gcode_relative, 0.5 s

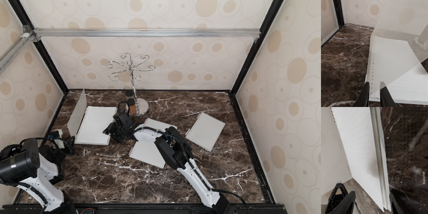R 386 209 32, 21 75 -62, -20 -59 -78, 55. L 346 390 60, 96 -9 -28, -4 -98 18, 19. Camera -124 -57 886, 64 -2 -77, -1 -100 1

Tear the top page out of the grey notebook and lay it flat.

T1 G91 G1 X0.7 Y-1.1 Z-1.3 A0.0 B0.0 C0.1 S48.3
T2 G91 G1 X0.5 Y1.3 Z1.2 A-0.3 B-0.2 C0.1 S5.9
